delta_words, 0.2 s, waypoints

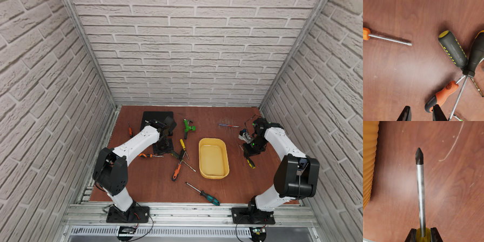R 372 782 398, -12 99 -1, 95 12 29, 16. L -82 766 401, 4 100 5, 97 -6 23, 20. Camera 891, 1 77 63, 100 -1 0

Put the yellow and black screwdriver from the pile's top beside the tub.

R right 78 down 21 away 3 tipnear 2 cw 11 tipright 6 close 16 L left 33 up 2 away 11 tipnear 2 ccw 29 tipleft 3 open 10
